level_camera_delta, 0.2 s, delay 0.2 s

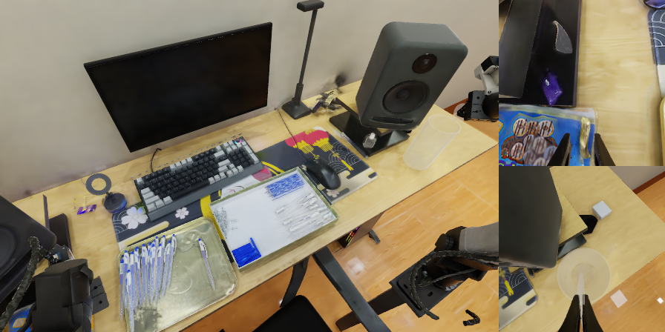R 555 412 522, 3 75 66, 100 2 -7, 5. L -374 596 142, -51 71 49, 82 22 53, 24. Camera 644, 0 77 64, 100 0 0

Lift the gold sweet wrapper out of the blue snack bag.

R506508510501506497497 L500500500500500500501
